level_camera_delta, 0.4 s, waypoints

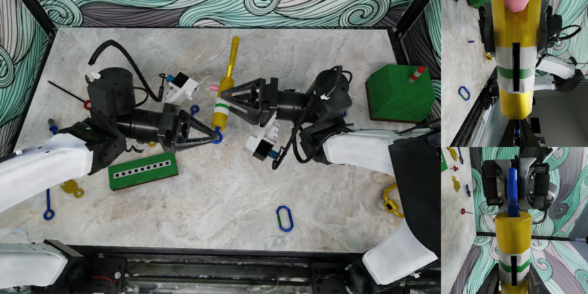R 7 467 320, -99 -7 9, 6 -99 -16, 28. L -27 476 245, 98 11 -14, 9 -98 -17, 6. Camera 698, -2 91 42, 100 2 0

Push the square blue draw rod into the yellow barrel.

R501500502500501500472 L499500498501501499514
